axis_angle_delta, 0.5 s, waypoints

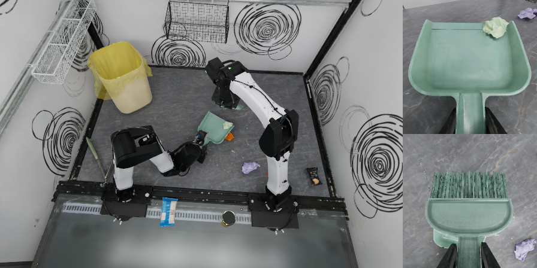R 357 -91 201, 26 -10 -96, -35 -94 0, 23. L 247 -7 40, 77 -47 -44, -52 -86 0, 26. Camera -198 -13 945, 48 2 -88, 6 -100 1

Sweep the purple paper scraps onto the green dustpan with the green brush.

right position: 0.6 0.2 0.0; rotation: -0.09 -0.98 0.15 1.3; gripper: 0.0
left position: 0.0 0.0 0.0; rotation: 0.99 0.13 -0.02 0.1; gripper: 0.0
